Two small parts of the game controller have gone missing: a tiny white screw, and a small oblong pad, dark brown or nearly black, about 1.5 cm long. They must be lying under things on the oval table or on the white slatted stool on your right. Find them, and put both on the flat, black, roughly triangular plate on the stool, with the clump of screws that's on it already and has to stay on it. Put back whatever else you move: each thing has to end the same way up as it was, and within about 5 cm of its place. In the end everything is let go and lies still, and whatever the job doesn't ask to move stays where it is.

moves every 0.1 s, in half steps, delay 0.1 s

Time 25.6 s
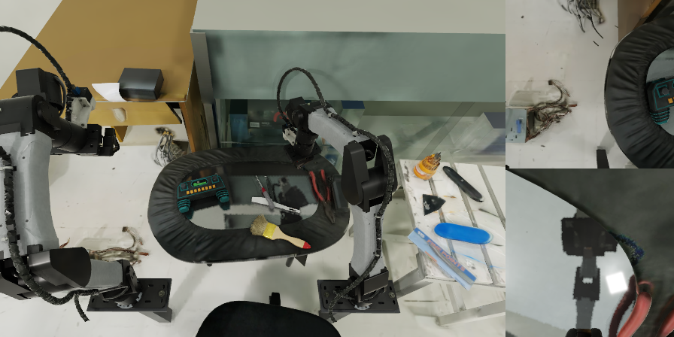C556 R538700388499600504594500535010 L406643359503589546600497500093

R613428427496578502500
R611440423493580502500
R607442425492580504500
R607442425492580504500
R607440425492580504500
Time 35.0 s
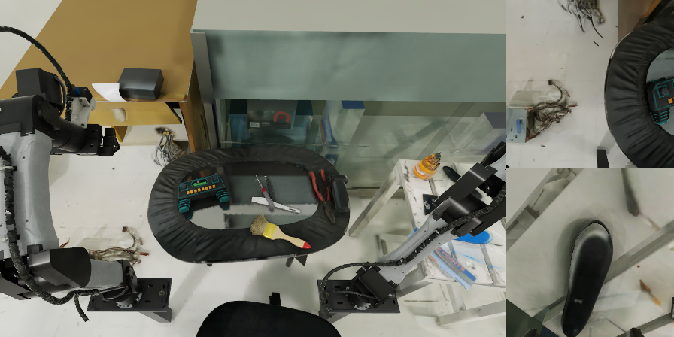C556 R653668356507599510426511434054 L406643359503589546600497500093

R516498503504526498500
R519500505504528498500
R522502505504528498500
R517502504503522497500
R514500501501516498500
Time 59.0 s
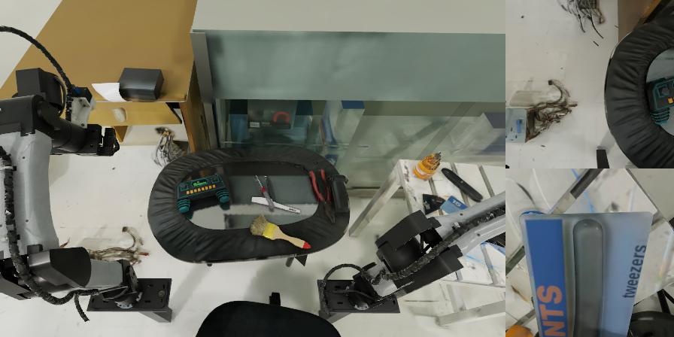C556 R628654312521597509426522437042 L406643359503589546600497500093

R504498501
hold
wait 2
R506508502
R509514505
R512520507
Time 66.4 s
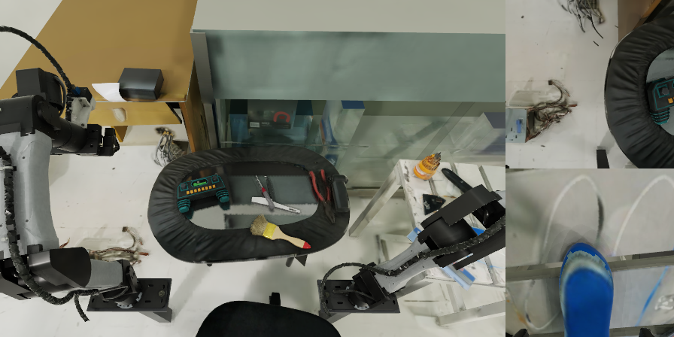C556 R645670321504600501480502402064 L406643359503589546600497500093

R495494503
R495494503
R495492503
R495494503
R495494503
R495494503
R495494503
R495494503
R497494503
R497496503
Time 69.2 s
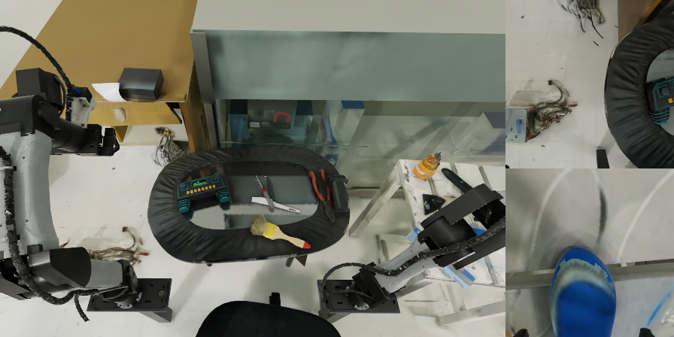C556 R644676321500600499482499402064 L406643359503589546600497500093

R499518502
R499518502
R499518502
R499518502
R500518503
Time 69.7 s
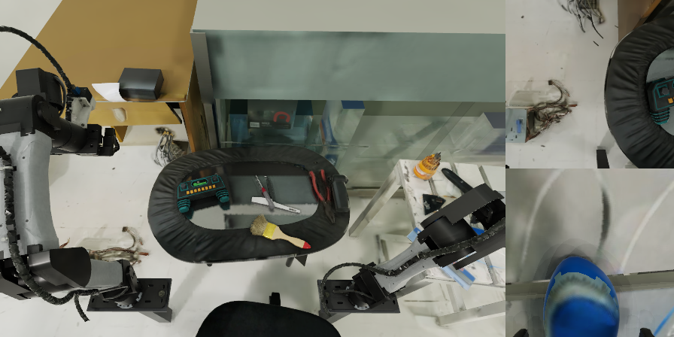C556 R643679321499600499483499401064 L406643359503589546600497500093

R499518502
R499518502
R499516502
R499514502
R500514503
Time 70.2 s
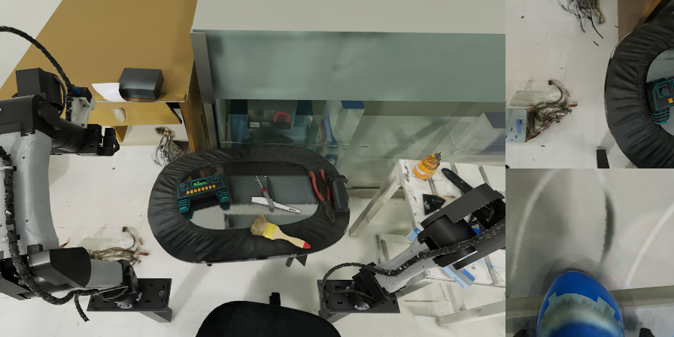C556 R643683321499600499483499401064 L406643359503589546600497500093

R500516503
R499518502
R500500500500500500500
hold
hold
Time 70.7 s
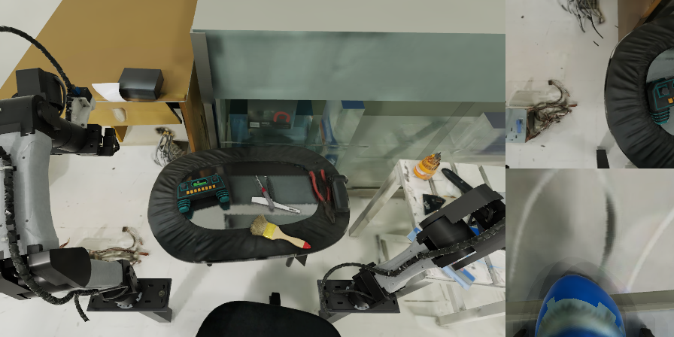C556 R644684321500600499483499401064 L406643359503589546600497500093

hold
R500498500
R500496500
R499496502501500498495
R499498502501500498495
R499500502500500500492
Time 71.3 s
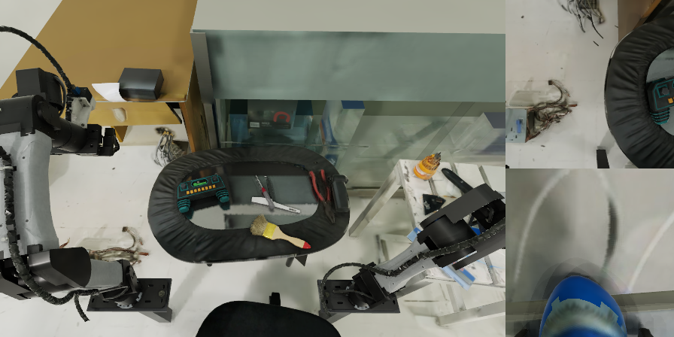C556 R644683321500600499483499401062 L406643359503589546600497500093

R500500500500500500492
R500500500500500500492
R500500500500500500492
R500500500501500498492
R500500500501500498492
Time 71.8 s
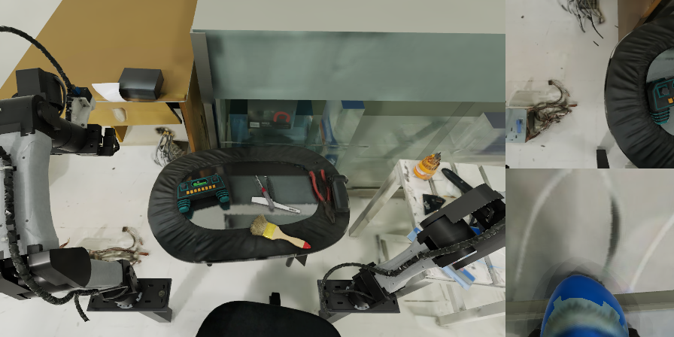C556 R644683321500600499484499401048 L406643359503589546600497500093

R500500500500500500492
R500500500500500500492
R500500500501500498495
R500500500501500498495
R500480500501500498506
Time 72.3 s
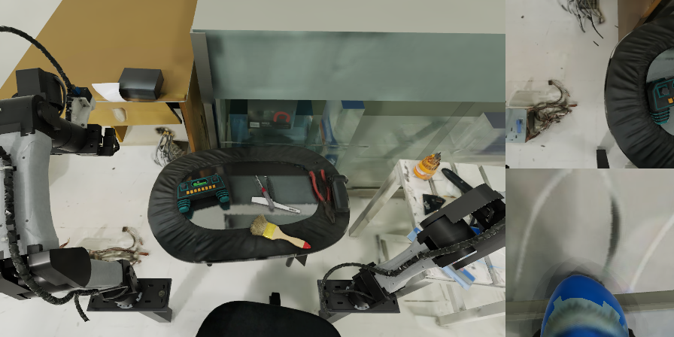C556 R644683321500600499484499401044 L406643359503589546600497500093

R499460502
R491432524505502494500
R479418545508502491500
R461412567512502489500
R455408574514506486500
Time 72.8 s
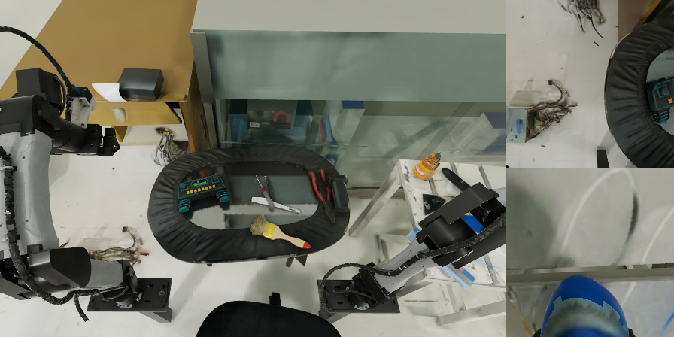C556 R644674327505600502487503401044 L406643359503589546600497500093

R457412566514510486500
R462418554515512484500
R473442527512514489500
R483464505508512493500
R493480492505512497500
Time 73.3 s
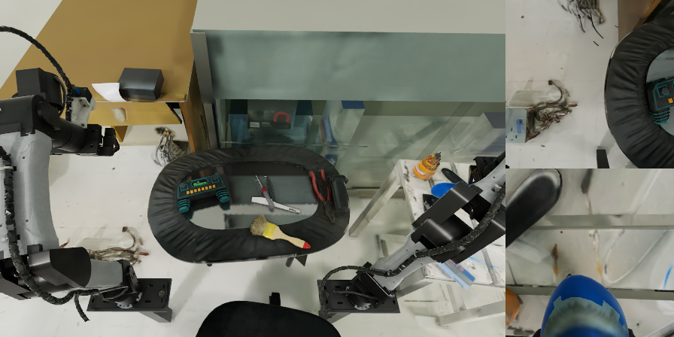C556 R638661340512599509489510401044 L406643359503589546600497500093

R496482492504510495500
R499482494504508495500
R499482494505508494500
R501482496505506494500
R502484494505506494500
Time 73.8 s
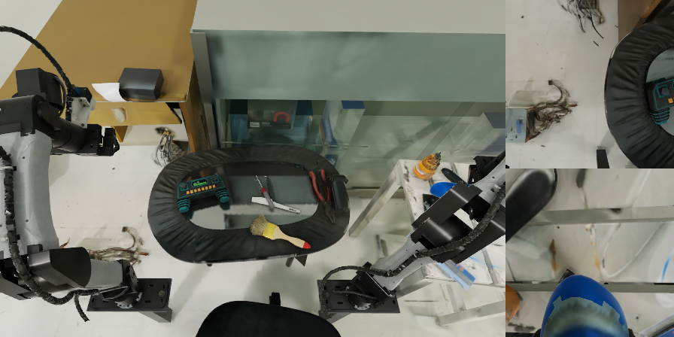C556 R637661340511599508487510401044 L406643359503589546600497500093

R502484494505506494500
R501484496505506494500
R501484496505506494500
R499484494505506494500
R501484493505506494500
R499484494505506494500
R499484494504506495500
R499486494504506495500
R501484493504506495500
R502484494505506494500
R501484496505506494500
R501484496505506494500
R501486496505506494500
R501484496505506494500
R499486494505506494500
R499486494504506495500
R501486493504506495500
R507502472501506498500
R516520451499506502500
R523544424495506506500
R530556409492506509500
R531556417495502509500
R532554428498500506500
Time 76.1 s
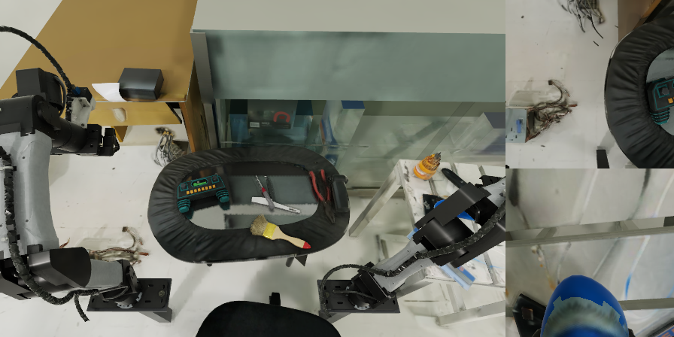C556 R640669328503600502481503402044 L406643359503589546600497500093

R524558455
R517562475
R512556492
R513544500502496494500
R513530503503498493500
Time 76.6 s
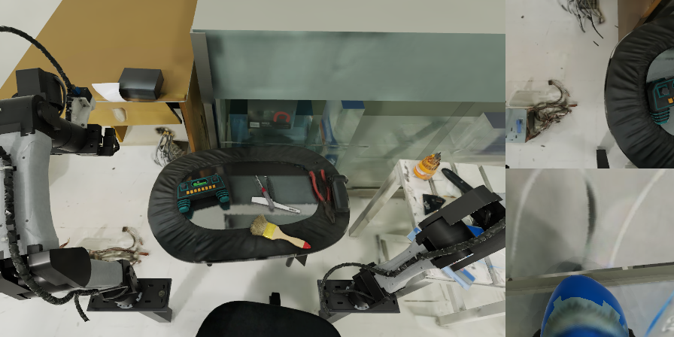C556 R643680320499600500481500402044 L406643359503589546600497500093

R512524502503500493500
R508516499504502495516
R504510498503502497516
R504504498503502497511
R501504498
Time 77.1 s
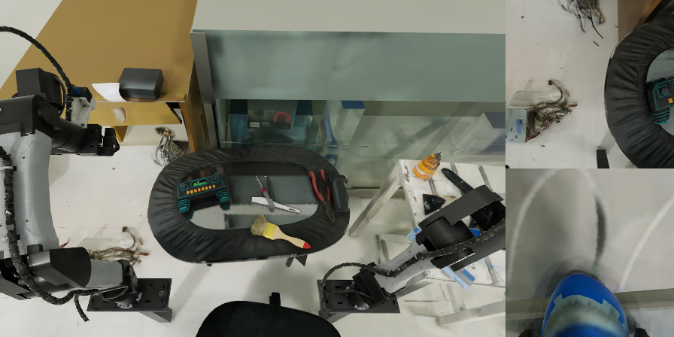C556 R644683320501600501482501402059 L406643359503589546600497500093

R500504497
R501504496
R501486496
R498468496
R501450498
R498440496
R469460503500488500500
R440484513497476503500
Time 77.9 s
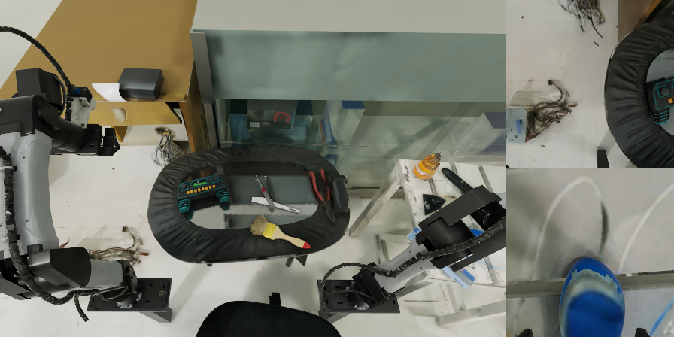C556 R645676321504600502482503402060 L406643359503589546600497500093

R397498532497454503500
R369496543499438502500
R361492547500430497500 L517518504496512502500
R367492549500428497500 L535536508492526504500
R381498548500428497500 L563566515485546506500
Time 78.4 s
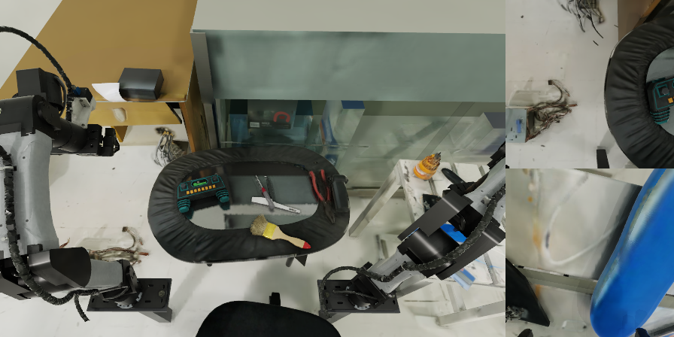C556 R624674331502600502519502402060 L407644359504589545600497498093

R394504545497430497500 L583586521481562508500
R404506546497430497500 L594596527480572509500
R407504548497430497500 L596600531480576509500
R410504551498430496500 L596598531481576510500
R411504556498430496500 L597598530482576509500
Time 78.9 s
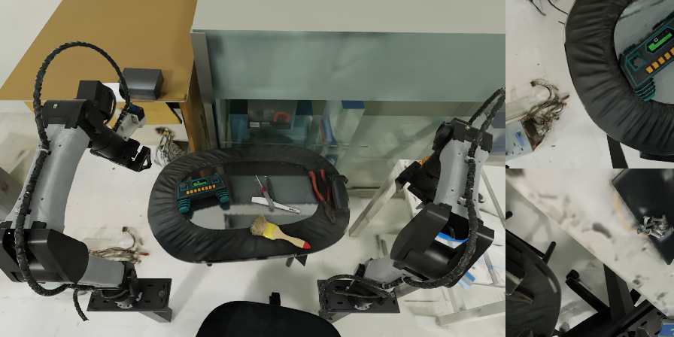C556 R601674345501600502565501424060 L424661362514596526591498459093

R411504572498430496500 L603604529484576513500
R411502587498430496500 L605610529486576517500
R416508591501428496500 L608614529488578521500
R422518586501428496500 L603614529488576524500
R445552568503448497500 L588604528491568524500
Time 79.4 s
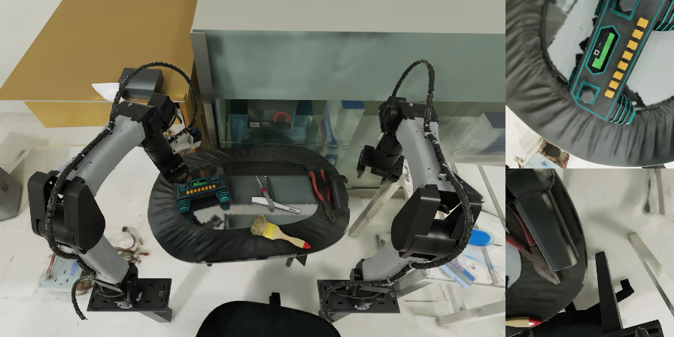C556 R579676361501600500594499466060 L446683367512599505561497421093

R459580560505466497500 L578588527492562522500
R484604539505484497500 L560558528499548517500
R497620526504494498500 L547540525501538511500
R506606521507498498500 L523522513501524508500
R507584523510500498500 L509510508501514506500
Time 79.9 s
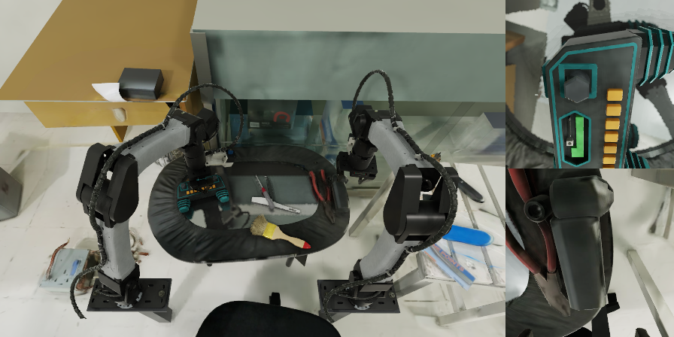C556 R572693367501600497599498486060 L460699371502600498531497405093

R507548523513500497500 L502502504499508504500
R506524521511502499500 L502500501500506503500
R506512512507502498500 L503502500497506503500
R506510505 L503504497497504503500
R507510501 L501504496
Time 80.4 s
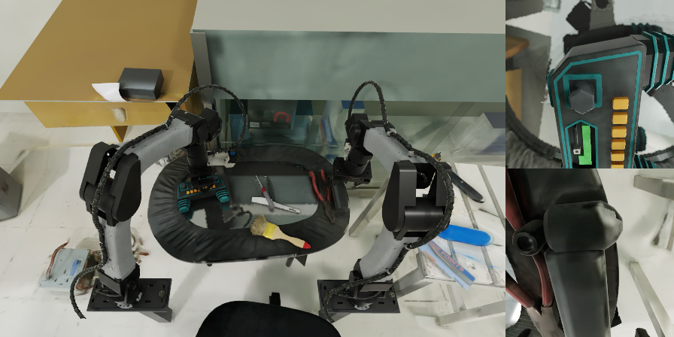C556 R572700370501600501599499486060 L461700372501600499528499404093

R507510498 L501504496
R507510498 L501504496
R505510497 L501504496
R505510497 L501504496
R505510497 L501504496
R505510497 L501502496
R505510497
R507510495 L498500496
R505508497 L498500496
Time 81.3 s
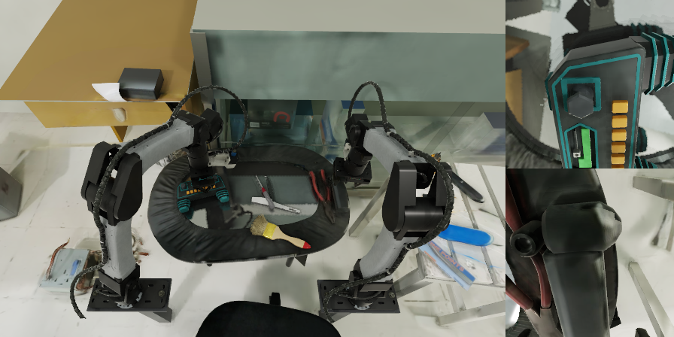C556 R572700370502600501599498486060 L461700372500600499527499404093

R504504498 L498500496
L498500496
L498500496
L498500496
L498498496
L498500496
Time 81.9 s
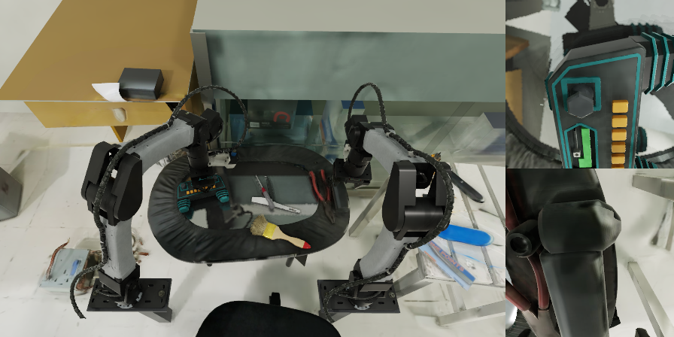C556 R572701370502600501599498486060 L461700372500600499527499404093

hold
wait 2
R498514499502492501500 L494518495
R497528495499484502500 L486534491499498502500
R497538495499482502500 L482556488497494500500
R494540501500482503500 L476570488499492502500
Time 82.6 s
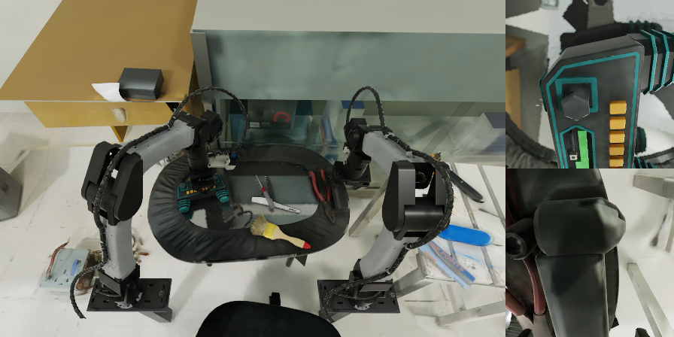C556 R572704368502600500599498489060 L460702371499600497527497404093

R495540506503488503500 L484564497501492498500
R495536509503492503500 L491556508505494497500
R497528510503494503500 L494546513505494497500
R497524510503496503500 L494540511505494497500
R497514507 L494528508504494498500
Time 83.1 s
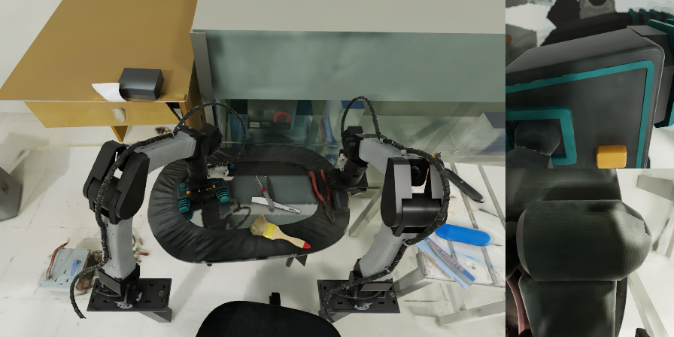C556 R572711368502600500600498494060 L459713369499600496527496404093

R495508506 L491518505501494498500
R495502506503496503493 L492512504501494498493
R495502503500496503493 L490510502501494498493
R496502502500498503486 L490510502501494498486
R497500500500498503486 L490510500500494500486
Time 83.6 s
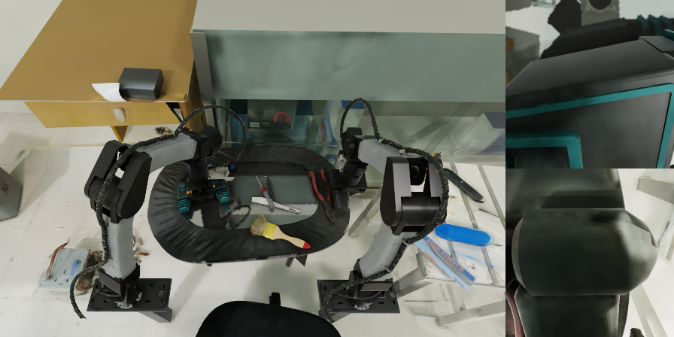C556 R572713368502600501600498494051 L459714370499600497527498404085

R497500500500498503486 L488510498500494500486
R497500500500498503486 L488510498500494500486
R497500500500498503493 L488510498500494500486
R496500499500498503493 L488510498498494499486
R497500500499496502493 L488508496497494500486
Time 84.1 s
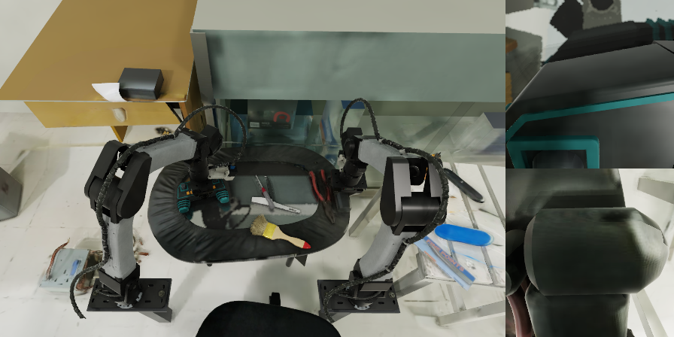C556 R572713368502600501600498494044 L460714370500600498527498404060

L488508496497496500486
L488510496497494500493
R496500502 L488508496497494500493
R493480502 L488488496497494500493
R493458502 L485468496
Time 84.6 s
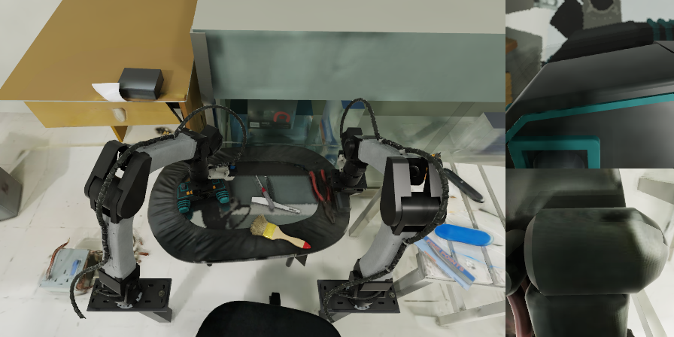C556 R572713368502600501600498494044 L460714370500600498527498404059

R469448516 L471460497497486500490
R445440530 L459454503500478500490
R434444534 L455454507503472497490
R425458529 L451454507505468497490
R426468525499508502490 L450452508508464496490
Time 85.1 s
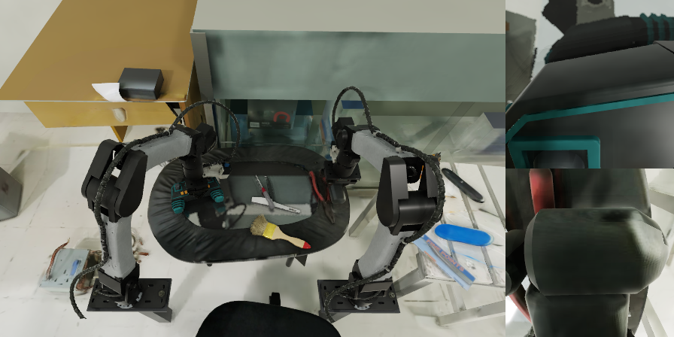C556 R565705373502600502600498498044 L454713370498600494534495406059

R419470527497508500490 L447458506508462496490
R438472522499508502490 L456468500505468497490
R439470525500508503490 L444472496501464498490
R441472522499510502490 L438472496501460498490
R448474520499508502490 L443472495501462498490
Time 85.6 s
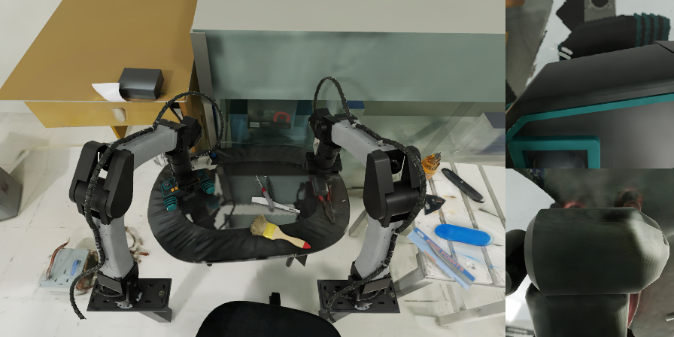C556 R552703378502600502600498498044 L447709372499600496548497412059

R463480511 L445470494504462498490
R486484499499506502490 L452470492504466498490
R496484499499506502490 L454472493504468498490
R496484502 L457474493504470498490
R495484503 L468478492504476498490
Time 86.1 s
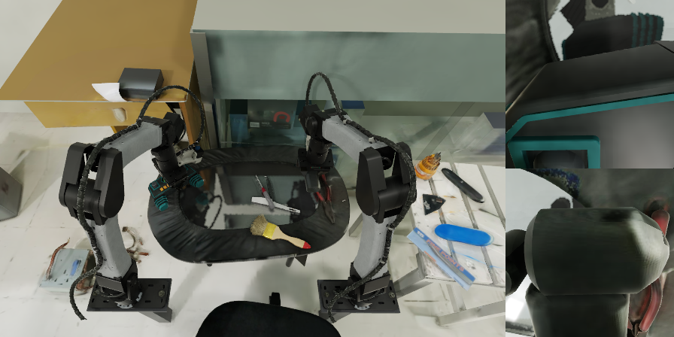C556 R546701380502600500600498497044 L437707373500600496564497423059

R495484506 L475478493504480498490
R495484506 L478478492504482498490
R495484506 L475478493504480498490
R495484506 L472476493504480498490
R495484506 L472476493504480498490
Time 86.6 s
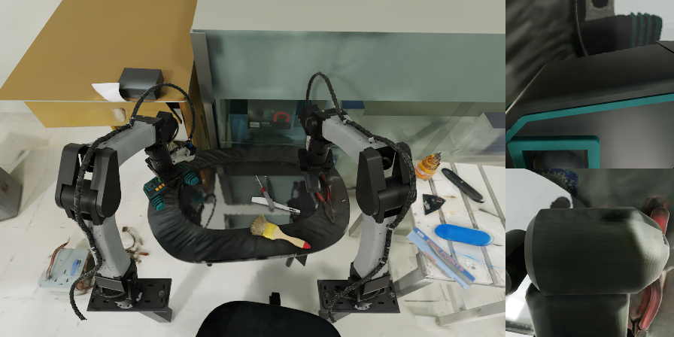C556 R546701379502600500600498497044 L432706373500600495572497430059

R495484506 L475476493504482498490
R495486506 L482476493504486498490
R497492503 L488478493506488499490
R497496500 L492478494507490498490
L491478495507492498490
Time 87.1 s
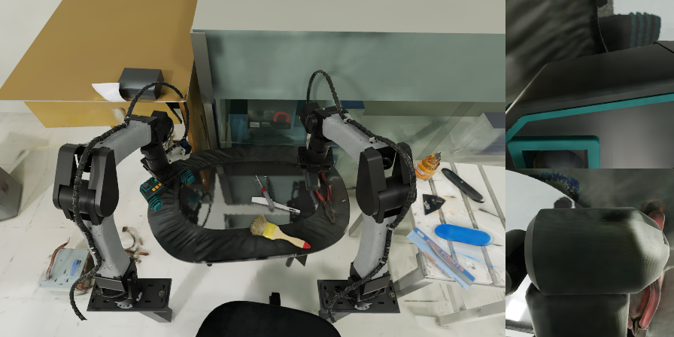C556 R546700380502600501600498495044 L430706373500600495575497434059

L491478495506492499490
L492480494506492499490
L491480495506492499490
L491480495506492499490
L491480495506492499490
L491480495506492499490
L491480495506492499490
L494484495504494498490
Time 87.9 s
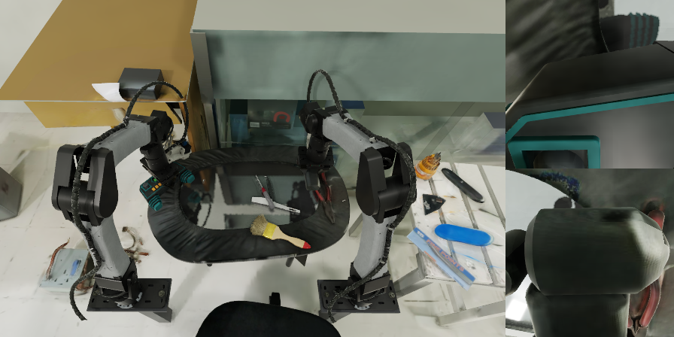C556 R546700380502600501600498495044 L430705373500600496576497435059

L495490496
L498498496
L500504497
L500504497
hold
L500504497
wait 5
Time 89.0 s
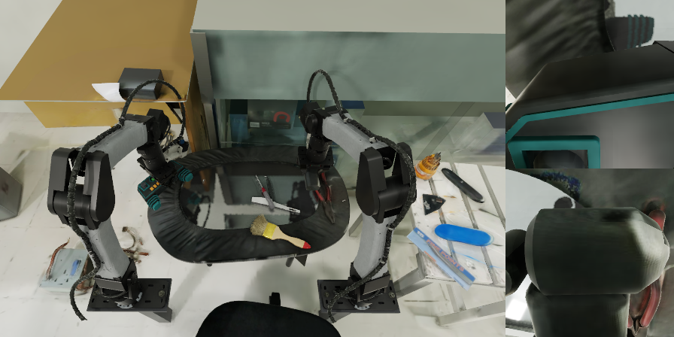C556 R546700380502600501600498495044 L429703372501600498577498436059

hold
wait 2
R478508498 L518502500501508498490
R454518496 L535504498501518498490
R441534496 L558506498501532498490
R439550499 L579506497501544498490
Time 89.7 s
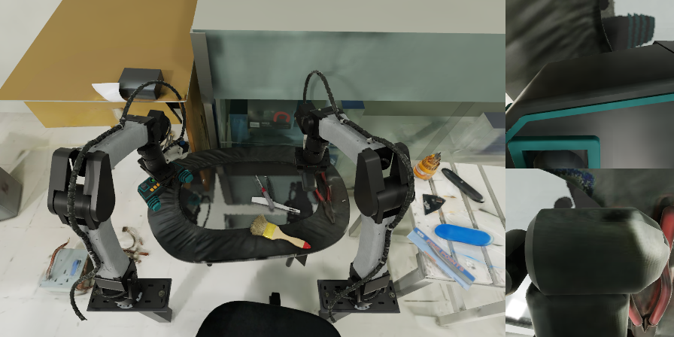C556 R542700379502600501600498496044 L430703372500600497576498435059

R463560504 L590510501501552498490
R484562507 L590512501501554498490
R501556506 L590514506501554498490
R506554502 L592516510501554498490
R506546499 L585518512503554497490
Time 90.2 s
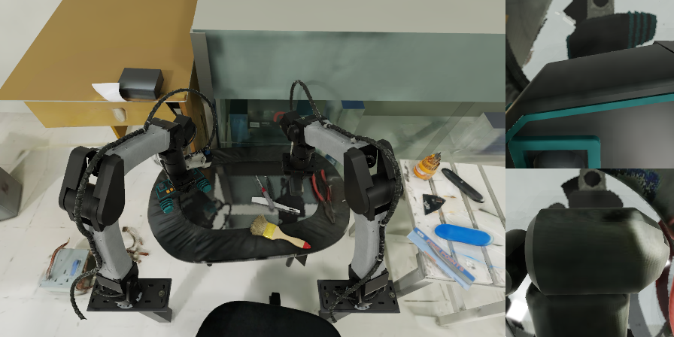C556 R534707379501600501600499496044 L446704369499600496554497416059

R507542498 L579522510503552497490
R507534498497500500516 L558534511501538498490
R508528496497500500516 L544546512501524498490
R509512495496500499512 L529550516501514498490
R511498493 L520550514501510498490
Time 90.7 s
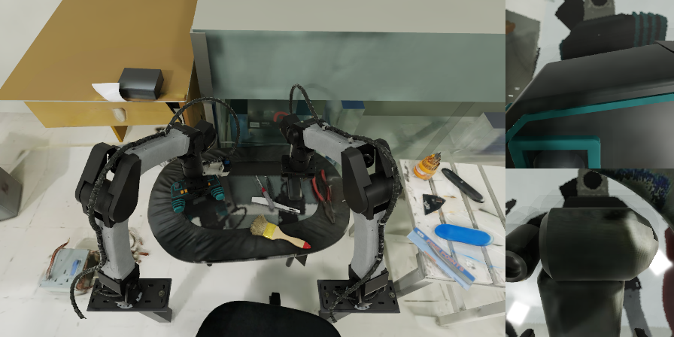C556 R534710380500600502600500496058 L456709369499600497534497406059

R511476493 L515546507501510498490
R508456496 L512542502498510499490
R509450495 L513532500498508499526
R510452490 L512526502498508499526
R534470481497512497493 L513506500497508500518
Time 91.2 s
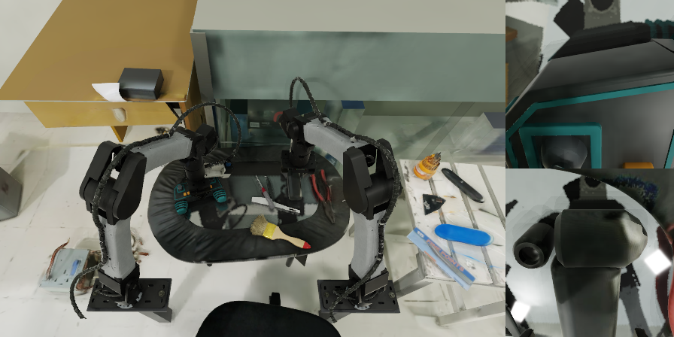C556 R534705381500600502600500496058 L457713370500600499533499406075

R553482473498522499493 L510490498497508500500
R586496461500540500486 L511466496496508502500
R612510454500556500486 L511444499497508500500
R619518458500564500486 L513434500498508499500
R611522464504566501487 L509436495498508499500
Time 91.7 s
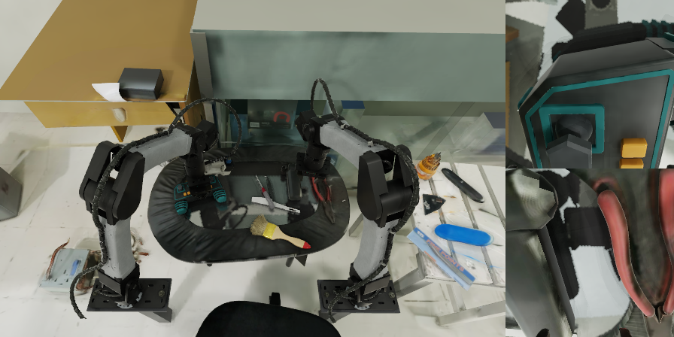C556 R547703374501600499597499476038 L457709371500600498533498406084

R603524468506566499492 L489440486497508500500
R599524467506566499500 L471446479496508502500
R588522474506560499500 L445438473496510502509
R579520476506554499500 L427428472497510500509
R560518480506544499500 L416424468497508500505
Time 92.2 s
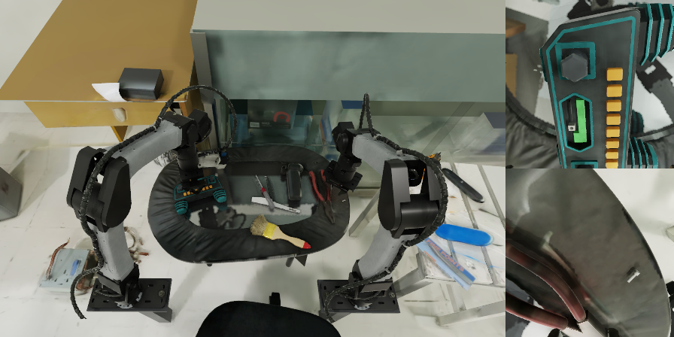C556 R567707367501600498579498439029 L453696369500600499533499405090

R548514482506534499500 L415426462494508501500
R529510487506522499500 L428440462493510502500
R516506493503512500500 L438450465490510502500
R508506493503506500500 L466470478492512501500
R506506492 L486482489494512501500
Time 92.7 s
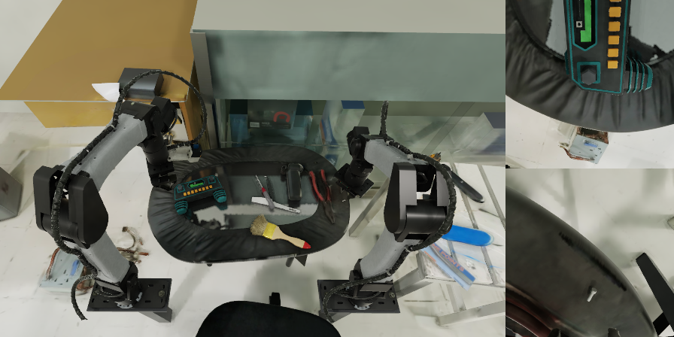C556 R574708365501600500568500426029 L436683364500600499534499406092

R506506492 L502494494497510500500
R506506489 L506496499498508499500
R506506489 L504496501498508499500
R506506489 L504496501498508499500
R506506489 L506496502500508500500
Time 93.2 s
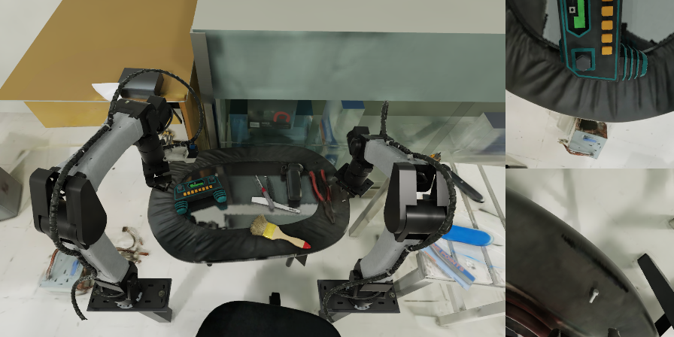C556 R574708366501600501568500426029 L435682363500600497533498405092

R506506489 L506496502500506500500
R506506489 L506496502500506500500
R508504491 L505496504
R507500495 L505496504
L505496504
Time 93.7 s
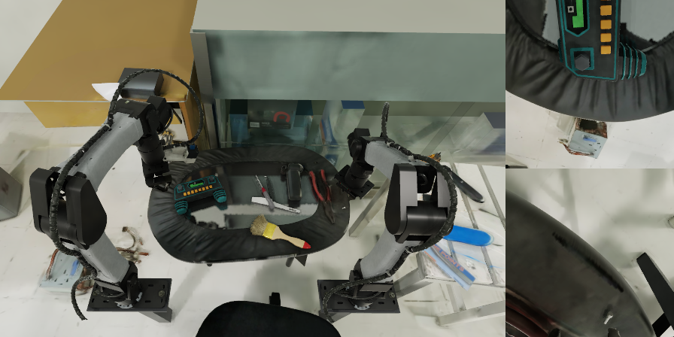C556 R575709364501600501567500426029 L435682362500600497532497405092

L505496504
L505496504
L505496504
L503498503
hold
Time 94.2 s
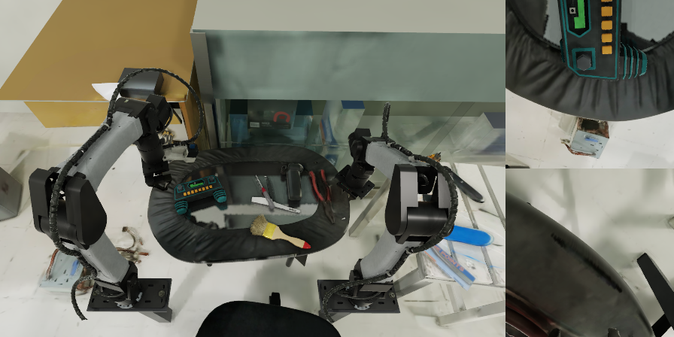C556 R575709364501600501567500425029 L435681363500600498531498405092

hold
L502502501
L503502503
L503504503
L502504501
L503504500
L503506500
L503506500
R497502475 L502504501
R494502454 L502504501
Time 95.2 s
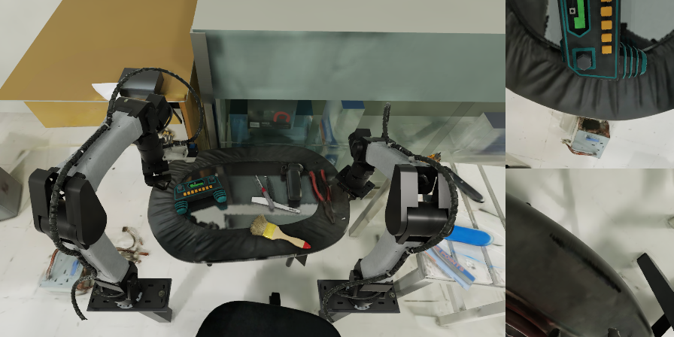C556 R575709364501600501567500425029 L435680363500600498531498405092

R495502452 L503506500
R495500462 L502504501
R496502471 L502504501
R495504468 L503504500
R494502472 L502504501
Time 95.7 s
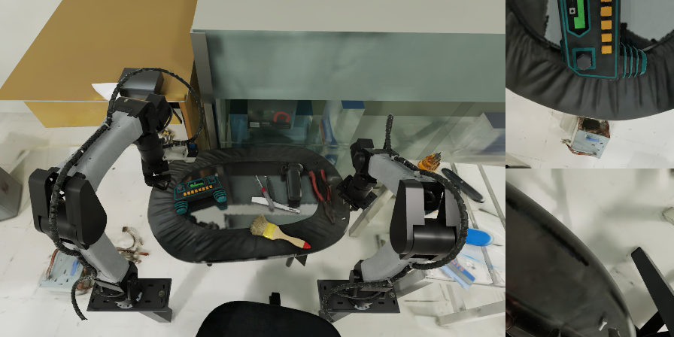C556 R575709355501600501566500425029 L435680363500600498531498405092

R495502481 L502506501
R494502485 L502506501
R494502485 L503506500
R494502485 L502504501
R493502484 L502504501
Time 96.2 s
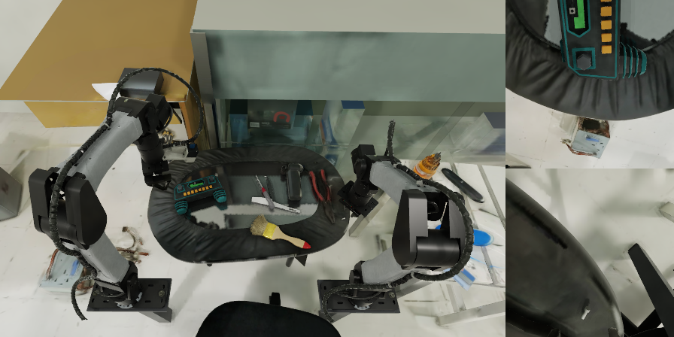C556 R575709350501600501566501425029 L435680363500600498531498405092

R493502484 L502504501
R493502489 L503506500
R495502496 L502504501
R496502499 L502504501
R496502499 L502504501
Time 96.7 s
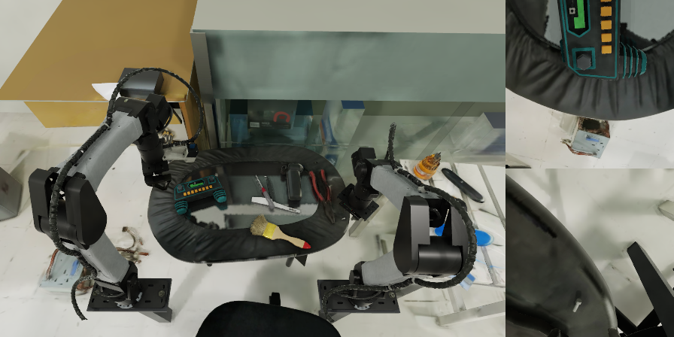C556 R574709348501600502566501425029 L435680363500600498531498405092

R496502499 L502504501
R496502499 L502504501
R496502499 L503504500
R496502499 L502504501
R497502497 L503506500
R498502499 L503506500
L503506500
L503506500
L503506500
L502504501
